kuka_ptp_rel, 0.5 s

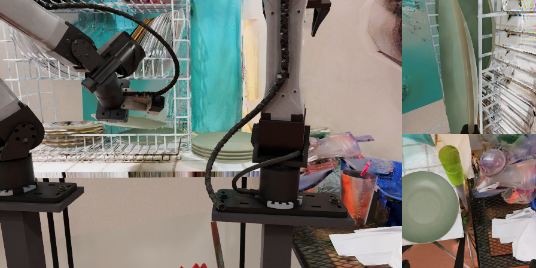R joints -13 78 98 -83 -5 -11, 279 -280 315, 46 -2 -89, -1 -100 1, 93. L joints -46 60 25 -13 -43 56, 260 127 120, 82 12 -55, -55 -3 -83, 3. Camera -480 -161 240, 97 11 -21, 12 -99 0

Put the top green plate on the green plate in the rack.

L: PTP_REL {A1 1.33, A2 11.90, A3 -1.23, A4 16.08, A5 -0.36, A6 2.19}
L: GRIP(0.0)
